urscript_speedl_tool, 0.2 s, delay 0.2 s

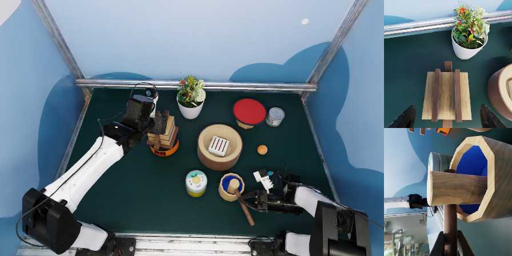R 190 818 239, -93 32 18, 34 93 11, 15. L -132 659 493, 18 64 74, 97 0 -23, 74. Camera 901, 1 83 56, 100 -1 0

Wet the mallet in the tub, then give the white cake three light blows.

speedl(in_tool([0.000, 0.000, 0.000, -0.01, -0.01, 0.00]), a=5) # right
rq_move(131) # right
speedl(in_tool([0.000, 0.000, 0.000, 0.00, 0.00, 0.00]), a=5) # left
rq_move(51) # left
